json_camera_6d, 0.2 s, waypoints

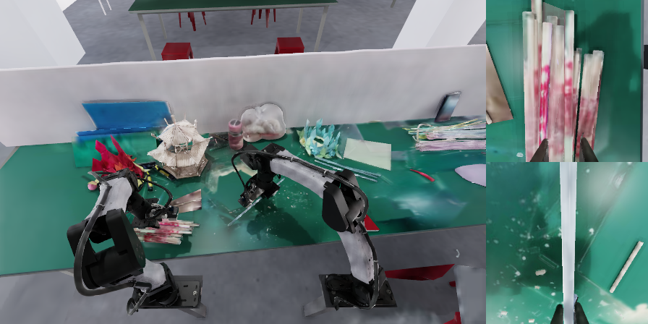R 77 132 861, -1 61 79, -67 -59 45, 6. L -304 219 786, 23 64 73, -5 76 -65, 21. Camera 825, -1 -63 -78
{"right": {"position": [0.077, 0.132, 0.861], "rotation": [-0.744, 0.525, -0.412, -0.668, -0.590, 0.453], "gripper": 0.006}, "left": {"position": [-0.304, 0.219, 0.786], "rotation": [0.971, -0.114, -0.210, -0.052, 0.757, -0.652], "gripper": 0.021}}

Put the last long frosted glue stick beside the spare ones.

{"right": {"position": [0.076, 0.125, 0.854], "rotation": [-0.750, 0.519, -0.410, -0.661, -0.606, 0.442], "gripper": 0.001}, "left": {"position": [-0.303, 0.212, 0.783], "rotation": [0.971, -0.116, -0.207, -0.043, 0.773, -0.633], "gripper": 0.022}}
